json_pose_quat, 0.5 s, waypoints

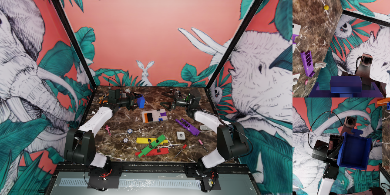R 353 -55 284, 21 98 -1, -12 1 -99, 91. L 373 97 249, 43 -85 -32, 36 -17 92, 64. Camera -129 56 874, 64 -1 -77, 1 -100 1
{"right": {"position": [0.353, -0.055, 0.284], "rotation": [0.701, -0.702, 0.117, -0.034], "gripper": 0.091}, "left": {"position": [0.373, 0.097, 0.249], "rotation": [0.580, 0.761, 0.284, 0.065], "gripper": 0.064}}

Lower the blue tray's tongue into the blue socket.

{"right": {"position": [0.349, -0.048, 0.297], "rotation": [0.724, -0.682, 0.103, -0.015], "gripper": 0.090}, "left": {"position": [0.388, 0.065, 0.288], "rotation": [0.646, 0.735, 0.190, 0.087], "gripper": 0.050}}
